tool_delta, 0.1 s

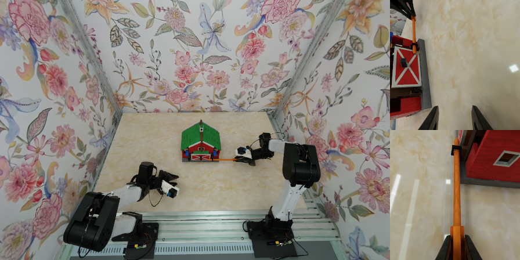R 252 827 484, -77 63 11, 0 -17 99, 15. L -95 824 354, 77 54 34, -24 74 -63, 35. Camera 872, 1 76 65, 100 -1 0

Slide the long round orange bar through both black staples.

R522519522483499484485 L500500500500500500501
